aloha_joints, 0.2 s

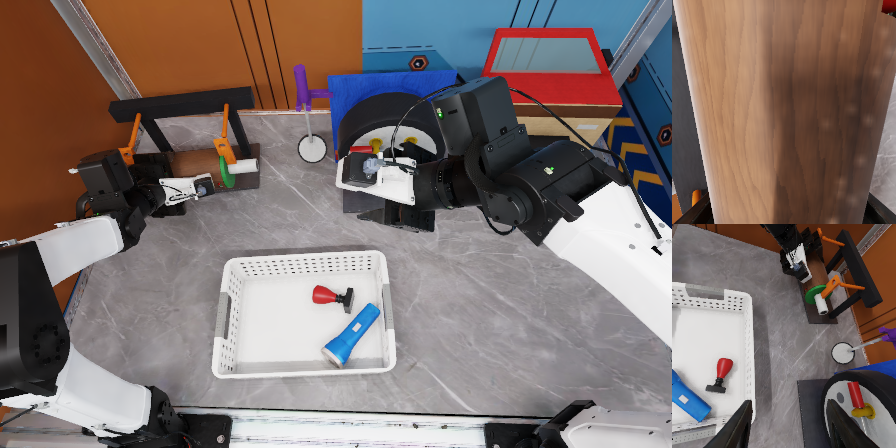R joints 33 84 83 -41 -28 -50, 296 -19 280, 29 74 -61, 93 -6 37, 55. L joints 13 98 51 15 15 93, 468 369 113, 85 -7 -52, -52 -6 -85, 83. Camera -5 -11 720, 50 7 -86, 3 -100 -6
[0.232, 1.712, 0.886, 0.264, 0.261, 1.629, 0.85, 0.582, 1.460, 1.450, -0.717, -0.483, -0.879, 0.56]

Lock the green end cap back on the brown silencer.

[0.230, 1.713, 0.879, 0.273, 0.255, 1.628, 0.43, 0.582, 1.460, 1.450, -0.717, -0.483, -0.879, 0.56]
